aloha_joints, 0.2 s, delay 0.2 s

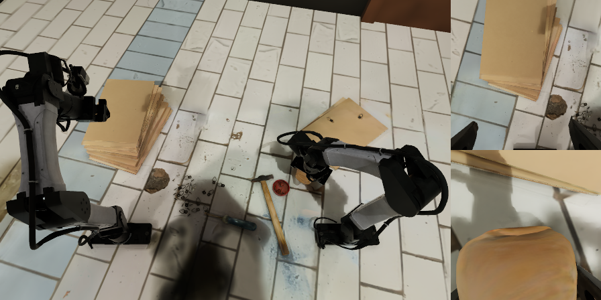R joints 35 87 42 -41 20 70, 231 -290 35, 25 -24 -94, -60 -80 4, 87. L joints 13 78 99 -84 6 11, 278 425 317, 46 0 -89, 1 -100 1, 92. Camera -199 27 932, 50 0 -86, 0 -100 0
[0.221, 1.367, 1.723, -1.471, 0.109, 0.188, 1.00, 0.605, 1.514, 0.741, -0.723, 0.350, 1.228, 0.95]

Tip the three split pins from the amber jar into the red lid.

[0.221, 1.367, 1.723, -1.471, 0.109, 0.188, 1.00, 0.390, 1.621, 0.904, -0.870, -0.005, 0.999, 0.95]
